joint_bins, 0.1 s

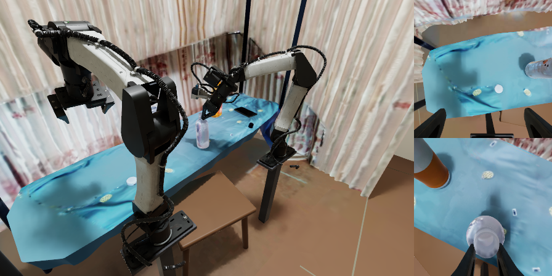R joints 34 79 62 -40 0 0, 295 -113 619, 46 31 -83, 56 -83 0, 25. L joints 13 77 99 -83 7 11, 279 353 771, 51 -1 -86, 0 -100 1, 94. Camera -357 444 1017, 64 -57 -52, -66 -75 0

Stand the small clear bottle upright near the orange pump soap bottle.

128 128 129 127 128 128 0 128 128 128 128 128 128 255
